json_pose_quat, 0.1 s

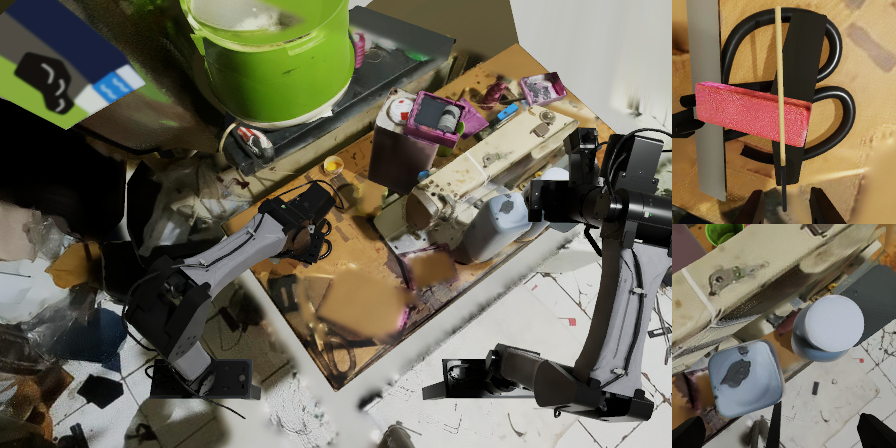R 277 -354 314, 51 0 -86, -1 -100 0, 92. L 265 99 65, 13 -6 -99, -28 -96 2, 30. Camera -74 31 1054, 38 -1 -93, 0 -100 1
{"right": {"position": [0.277, -0.354, 0.314], "rotation": [0.000, 0.964, -0.006, 0.265], "gripper": 0.092}, "left": {"position": [0.265, 0.099, 0.065], "rotation": [0.022, 0.987, -0.142, 0.071], "gripper": 0.030}}

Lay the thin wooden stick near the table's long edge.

{"left": {"position": [0.274, 0.100, 0.051], "rotation": [0.007, 0.986, -0.139, 0.090], "gripper": 0.029}}
